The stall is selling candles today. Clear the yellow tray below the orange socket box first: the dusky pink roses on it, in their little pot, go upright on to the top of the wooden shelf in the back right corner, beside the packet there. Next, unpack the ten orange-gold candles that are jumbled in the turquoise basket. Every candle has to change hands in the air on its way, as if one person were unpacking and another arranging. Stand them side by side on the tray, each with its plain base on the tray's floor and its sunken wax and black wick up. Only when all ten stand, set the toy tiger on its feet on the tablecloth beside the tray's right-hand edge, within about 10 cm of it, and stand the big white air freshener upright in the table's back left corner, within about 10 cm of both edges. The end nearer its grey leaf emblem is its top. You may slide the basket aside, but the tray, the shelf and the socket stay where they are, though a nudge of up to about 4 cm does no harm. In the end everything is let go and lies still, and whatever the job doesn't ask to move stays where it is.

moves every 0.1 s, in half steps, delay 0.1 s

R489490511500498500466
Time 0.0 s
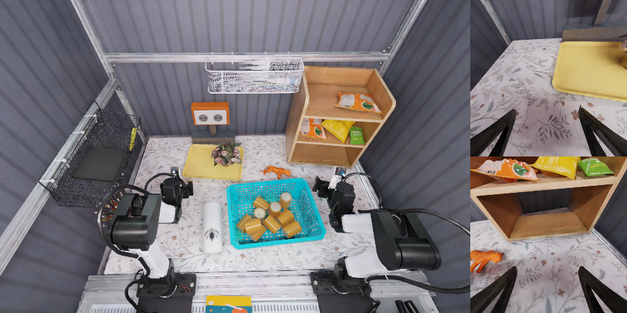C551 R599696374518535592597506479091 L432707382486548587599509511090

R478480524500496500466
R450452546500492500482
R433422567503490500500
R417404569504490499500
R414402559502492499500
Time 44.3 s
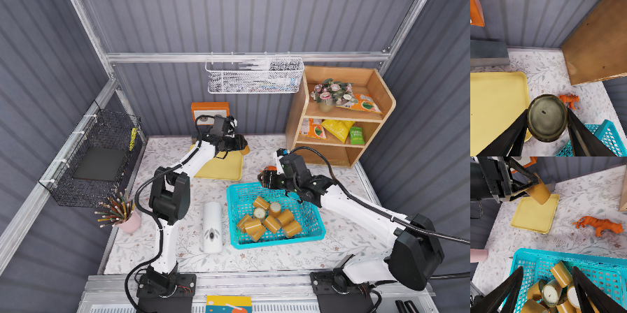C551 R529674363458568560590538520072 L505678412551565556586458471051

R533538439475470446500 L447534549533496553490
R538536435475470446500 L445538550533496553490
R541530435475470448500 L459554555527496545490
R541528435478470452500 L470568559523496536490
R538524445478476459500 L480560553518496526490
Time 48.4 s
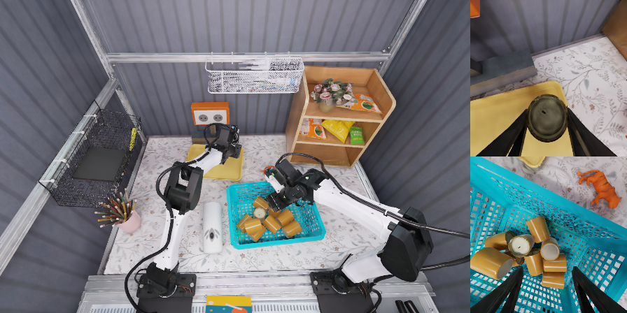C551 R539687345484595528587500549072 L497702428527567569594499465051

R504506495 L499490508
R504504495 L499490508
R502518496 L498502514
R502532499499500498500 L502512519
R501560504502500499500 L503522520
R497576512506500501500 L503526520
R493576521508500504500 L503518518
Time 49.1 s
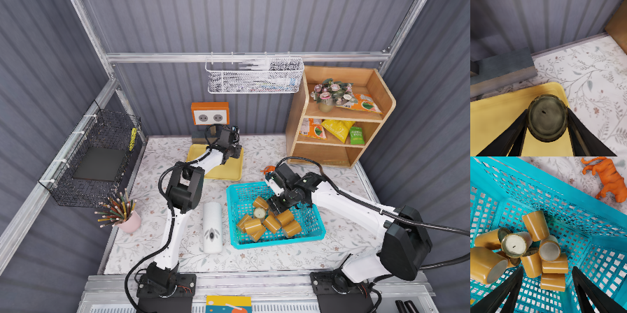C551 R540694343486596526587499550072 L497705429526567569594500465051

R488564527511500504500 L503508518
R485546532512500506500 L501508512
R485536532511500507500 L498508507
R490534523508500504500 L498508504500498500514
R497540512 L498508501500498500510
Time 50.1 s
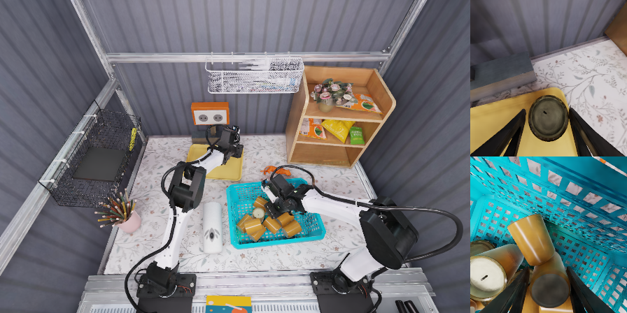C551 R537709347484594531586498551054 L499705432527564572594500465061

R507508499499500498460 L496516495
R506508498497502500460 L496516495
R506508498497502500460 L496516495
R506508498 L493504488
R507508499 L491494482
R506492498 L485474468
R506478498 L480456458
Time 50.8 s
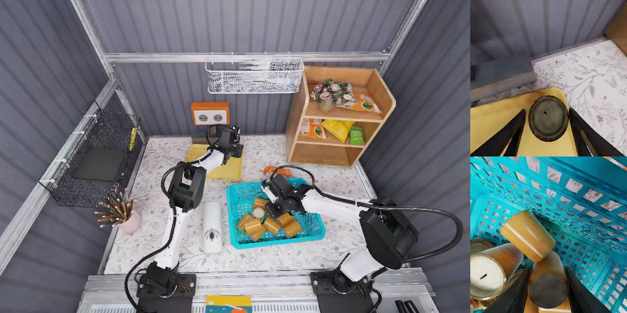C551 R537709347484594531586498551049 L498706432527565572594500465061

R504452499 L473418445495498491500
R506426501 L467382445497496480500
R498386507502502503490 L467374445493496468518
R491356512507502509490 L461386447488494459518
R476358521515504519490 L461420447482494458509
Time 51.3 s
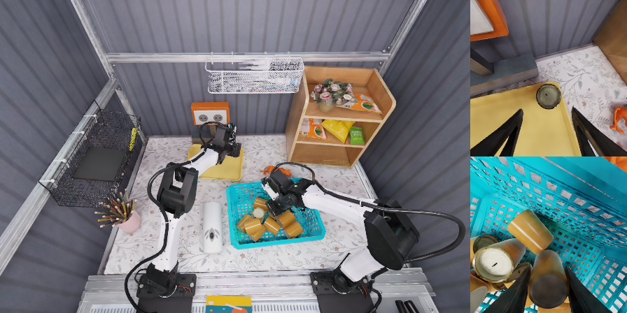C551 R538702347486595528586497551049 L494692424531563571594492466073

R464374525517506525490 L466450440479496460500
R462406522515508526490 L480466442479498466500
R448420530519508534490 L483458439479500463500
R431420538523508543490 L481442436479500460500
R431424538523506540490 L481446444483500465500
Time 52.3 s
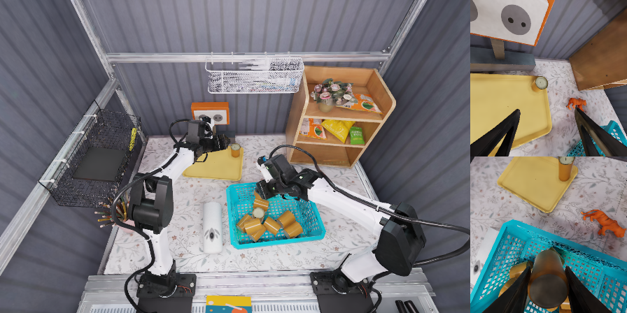C551 R523681357464582545588514545049 L483673412551555565584451475078

R409418546532502561490 L480444412476502456500
R406420542532502564490 L478434406476502453500
R407412537532500567490 L482432402475504451500
R406402535533498568490 L484438398472506451500
R428408528529498556490 L494462421476508463500
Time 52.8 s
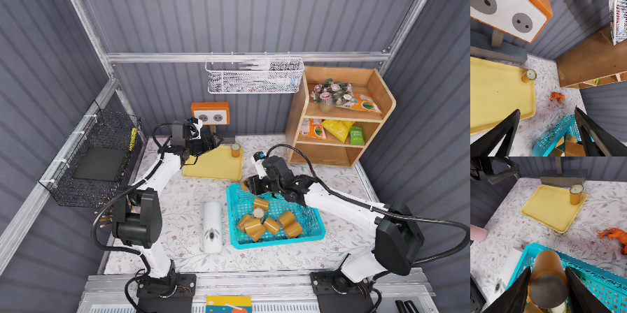C551 R512677362447565555584531545049 L478662400563547562569430482078

R432402523530496558490 L495468418475508464500
R435396518529496561490 L496472410472510464500
R444404513526496553490 L496480420474508470500
R445398507527494555490 L494468414477510467500
R447388503528492559490 L493464407475510464500
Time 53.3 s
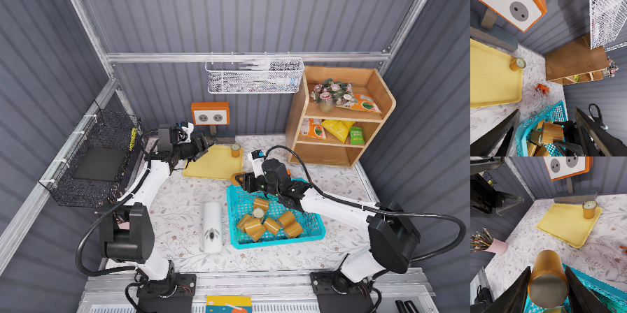C551 R503672364435547559576544548049 L475654389572539557554417488078

R454396503526492553490 L495478415475510468500
R456390496527490555490 L494474411474510467500
R459382489530490558490 L499474404472514464500
R466390489528490552490 L499484414474512470500
R468384482527488555490 L499478407473514468500
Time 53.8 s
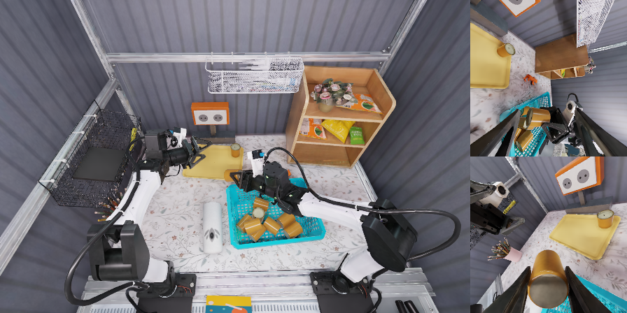C551 R498666364426528561564555553049 L473648377580531552539408494078

R473378478528488559490 L501478400470516465500
R477386477526488553490 L500490412471514469500
R482382471529486556490 L502488405470516468500
R489378466529486556490 L502488402469518466500
R491384466528488552490 L501494410469516471500
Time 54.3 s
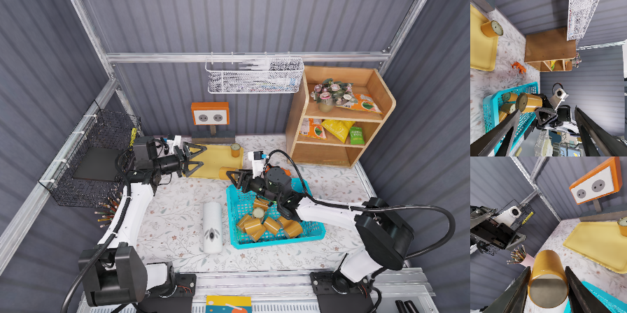C551 R494659361419509559550564559049 L471642365586521546524403501078

R493386465528488549490 L509492414472516471500
R497392467526488546490 L515496422472518474500
R503400468525488542490 L515504428473516475500
R504410472521490537490 L511502443477514480500
R504414472520490532490 L516504462483510485500
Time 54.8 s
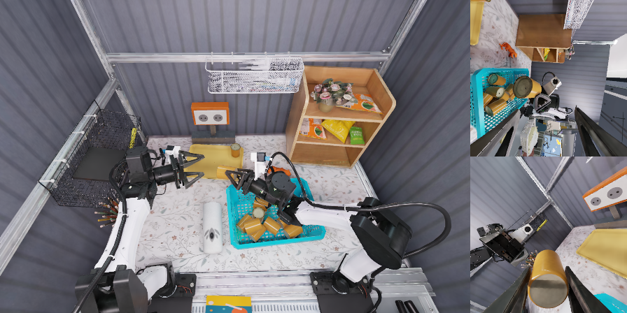C551 R493652357417492555536567565049 L472640353591514538511401510078

R503420475519492531490 L520506477487508490500
R503426475519492528490 L521510484488506491500
R504430476518492526490 L523512487489506493500
R504434479516494523490 L521512491489504496500
R504436479516494521490 L521514494490502497500
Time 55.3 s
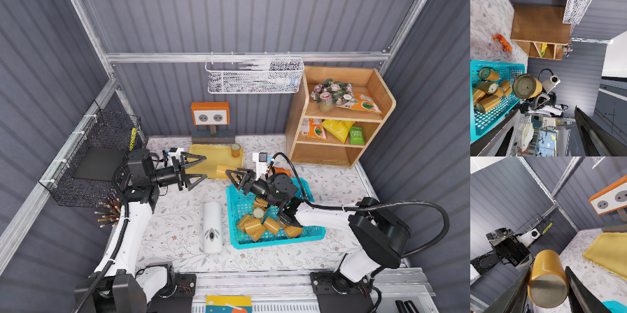C551 R493649356416486553531568567049 L475639351593510535506401512078

R504438482516496521490 L516516495490500497500
R504438482516496521490 L511518494490500497500
R504440482515496519490 L505520494489500499500
R505442484515496519490 L504520492489502499500
R505442484515496519490 L503520490489502499500
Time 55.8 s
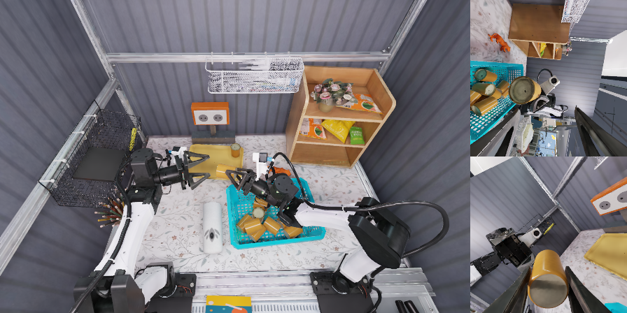C551 R493648355416484552529568568049 L477638352593510536506401511078

R506442485515496519490 L503520490489502499500
R505442486515496519490 L504520489489502499500
R505442486513496517490 L503520490489502499500
R505444486513496517490 L504520489489502499500
R505442486513496517490 L504520489489502499500
R505442486513496517490 L504520489489502499500
R505442486513496517490 L504520489489502499500
R505442486513496517490 L504520489489502499500
R505444486513496517490 L503518490489502499500
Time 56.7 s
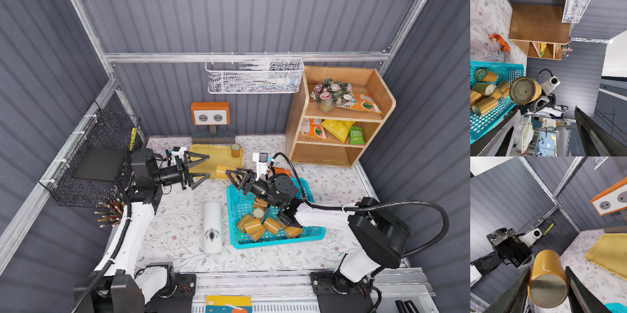C551 R493648355416484552529568568049 L477639352593510536506401512078

R505444486513496517490 L503516490489502499500
R506450488512498516490 L503516490489502499500
R504454489513498513490 L503516490489502499500
R505458491511498511490 L503516490489502499500
R503460490510498510490 L503516490489502499500
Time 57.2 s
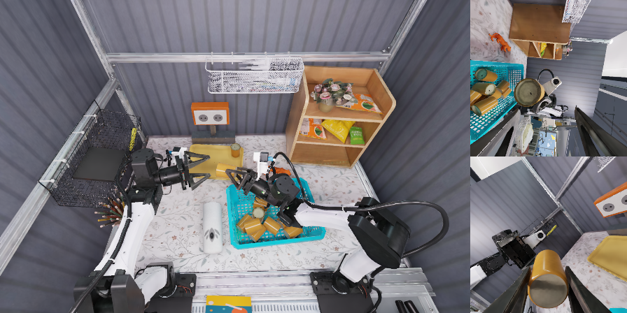C551 R493646355416481551526567569049 L477639352593510536506401512078

R504462492510498510490 L501516492490502497500
R504460492509500511490 L501512492493502498500
R504460492509500511490 L501504494
R504462492509500511490 L501496494
R505460494509500511490 L501494494
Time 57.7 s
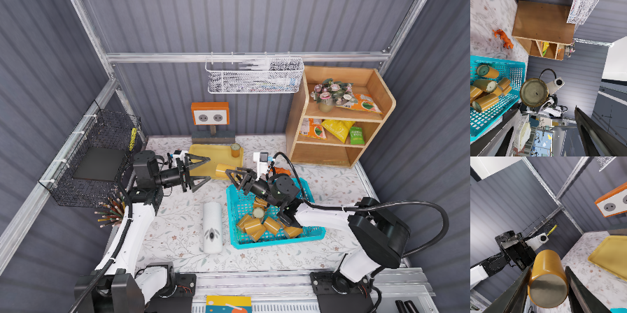C551 R493646354416481550526567569049 L477641351593511535505402517078

R505462494510500510490 L501494494
R505460494510500510490 L501494494
R505460494510500510490 L506500498503500500500
R505462494509500511490 L510504500506500501500
R505460494509500511490 L526508508507498502500
R506462495510500510490 L534506514508496501500
R505462494510500510490 L533500520508496501500
R505460494510500510490 L525500526507494499500
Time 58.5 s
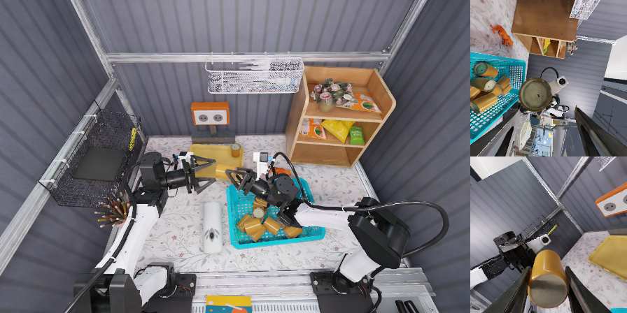C551 R493646354416481550526567569049 L482643350594511533506402517078

R505460494510500510490 L519500528506492501500
R505462494510500510490 L520498525506494501500
R504462492510498510490 L516496523507494499500
R504462492510498510490 L512494521507494499500
R504464492510498510490 L510492520507494499500
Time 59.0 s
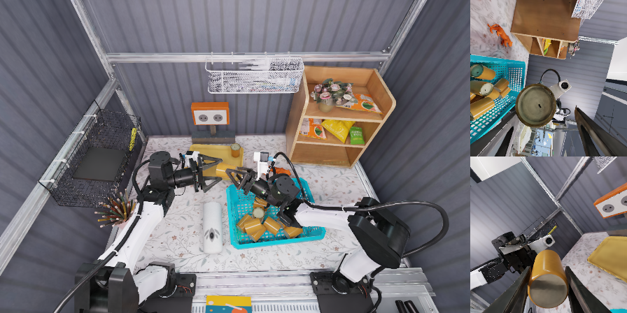C551 R493646355417480551527567569049 L487645353593512534506402518078

R504464492510498510490 L512492519509496498500
R504464492509498508490 L515492519509496498500
R504466492509498508490 L509492518507496499500
R505466494509500508490 L504492515507496499500
R505466494507500509490 L500490513507496499500
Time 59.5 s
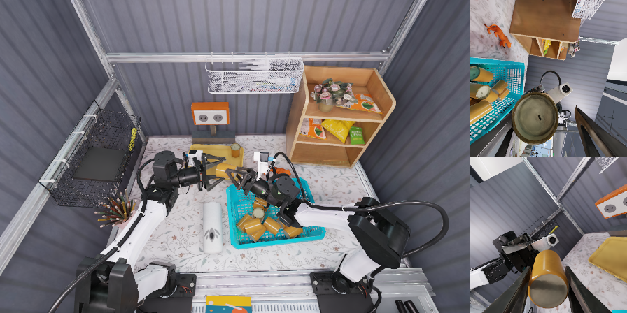C551 R493645354416479550526567570049 L489645354593512534506402518078

R505466494507500509490 L499490511507496499500
R505466494507500509490 L499490511507498499500
R505466494509500508490 L500490510507498499500
R505466494507500509490 L500490510507498499500
R504468495507500509490 L499490511507496499500
R504468495509500508490 L499490511507498499500
R504468495509500508490 L500490510507498499500
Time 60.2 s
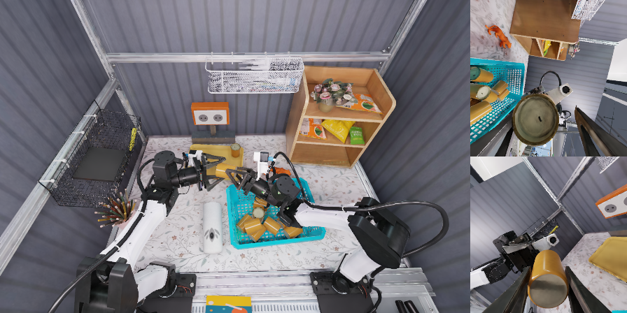C551 R493645354416479550525567570049 L489645354593512535506402518078

R504470495508500507490 L500490510507498499500
R504470495508500507490 L500490510507498499500
R504470495508500507490 L500490510507498499500
R504470495508500507490 L500490510507498499500
R504470495508500507490 L500490510507498499500
R504470495508500507490 L499490508507498499500
R504472495506500508490 L499490506
R504474495505500506490 L500492503
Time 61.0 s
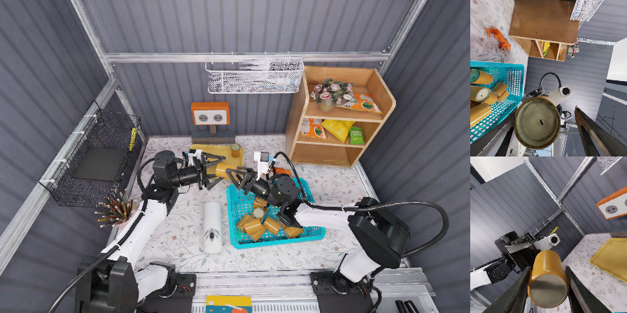C551 R493644354416478550525566571049 L489645355593511536506401516078

R503478498504500505490 L500494503
R504482499 L500494503
R504482499 L500494503
R504482499 L500496500
R504482499 L500496500
R504482499 L500494500
R503482500 L500496500
R503484500 L500496500
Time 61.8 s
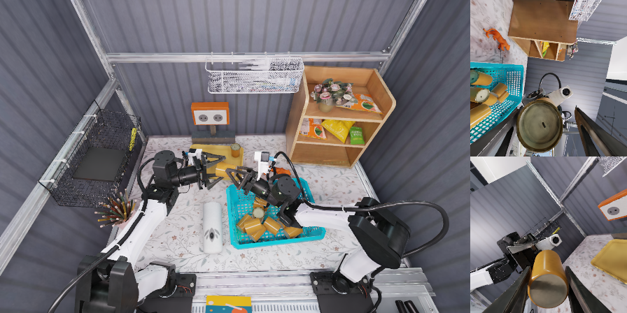C551 R493643353416476550524566571049 L489644355593511536506401515078

R501488502 L500494500
R501492502 L500496500
R501494502 L500496500
R500496500 L500498500500500500460
R500498500 L500500500500500500460
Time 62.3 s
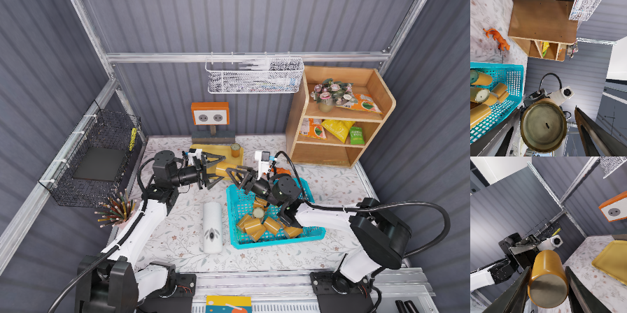C551 R493642353417476549523566572049 L489644355593511536506401515078

L500500500500500500460
R497504500 L500498500500500500460
R497504500 L500498500500500500460
L500498500500500500460
R497504500499500498524
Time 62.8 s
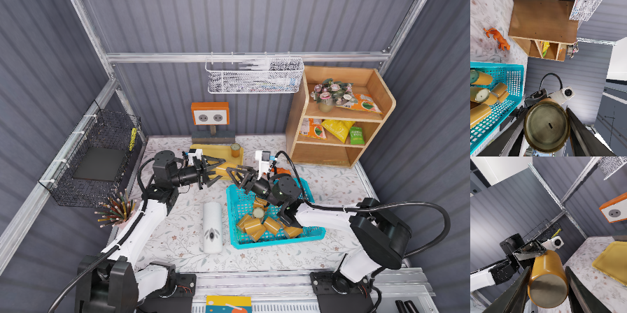C551 R494642353417475550523565572049 L489644355593511536506401515051

R497504500499500498524
R497504500499500498521
R497510502
R498514504496500495500
R498516504496500495500
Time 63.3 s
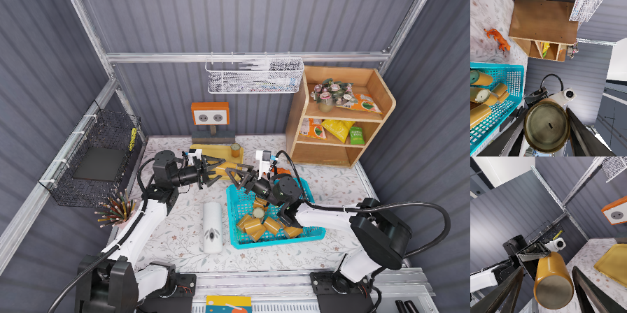C551 R494640353417473549522565573072 L489645355593511536506401516051

R498516504496500495500
R498516504496500495500
R512520496496500495500
R526524488496500495500
R547536476497502490500 L485496497
R561552468498502484500 L470494491503500500490
R545562483504504469500 L469494522510492510490
R522568503510506457500 L470494553520486520490
R501580517510504447500 L483496576526484528490
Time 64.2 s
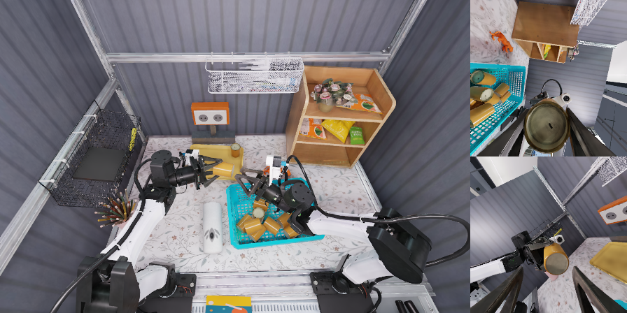C551 R502641347417474549525561575072 L486645357592513538507402516051

R492596522507504441500 L486508592527480532490
R492582519505502451500 L485518575521482530490
R495570516508500451500 L485522575522482531490
R498566517509500450500 L484520581525484536490
R501558514507500457500 L487514568522488531490
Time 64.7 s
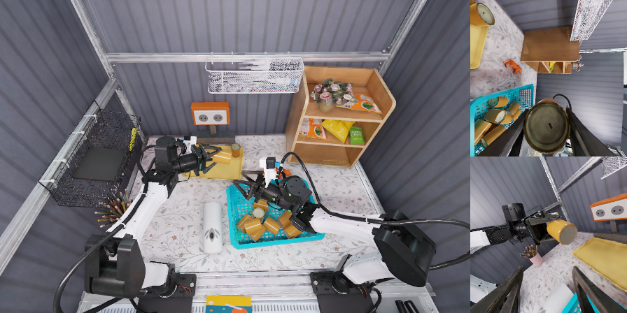C551 R501650349413493549540546579072 L484646372584522549522403506051

R503560510508498455500 L488520570523488536490
R506566508509496450500 L487524571522488538490
R508560507508496458500 L490518559520492532490
R511560504508492455500 L486524564519492538490
R514564502508490451500 L484530568520492542490
